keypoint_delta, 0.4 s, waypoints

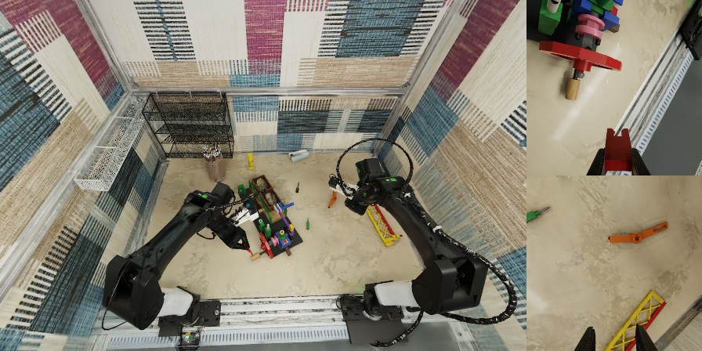R 323 704 439, -1 92 40, 56 -32 77, 32. L -66 718 280, 55 81 -20, 55 -53 -65, 20. Camera 889, 0 78 63, 100 0 0

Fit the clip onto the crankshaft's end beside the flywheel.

R501500505491501492495501501 L532516527463533534488504515
